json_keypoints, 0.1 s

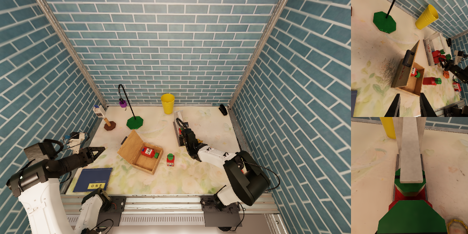R 374 -129 96, 80 15 -59, 18 -98 0, 46. L 186 284 270, 70 -42 -57, -1 -81 58, 26. Camera -58 -60 801, 64 -1 -77, -1 -100 1
{"right": {"points": [278.1, -146.4, 166.1, 367.6, -96.4, 95.5, 379.6, -161.4, 95.7]}, "left": {"points": [101.5, 334.3, 339.1, 185.5, 264.9, 283.8, 186.0, 302.6, 256.7]}}

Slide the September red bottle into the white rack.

{"right": {"points": [281.0, -145.8, 157.5, 371.5, -101.1, 87.0, 381.6, -155.1, 87.2]}, "left": {"points": [101.4, 334.2, 339.2, 185.4, 264.7, 283.9, 186.0, 302.3, 256.9]}}
